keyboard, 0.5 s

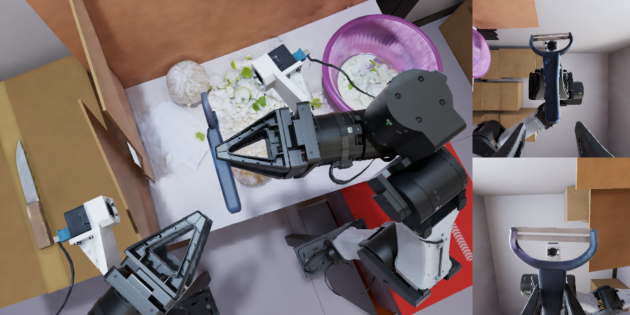R -10 389 83, -99 1 -14, 1 100 -2, 23. L -41 390 4, 64 1 77, -1 -100 2, 54. Camera 999, 0 98 20, 100 0 0

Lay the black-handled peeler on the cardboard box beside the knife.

R> x23 L> d11 r2 w19 i1 l3
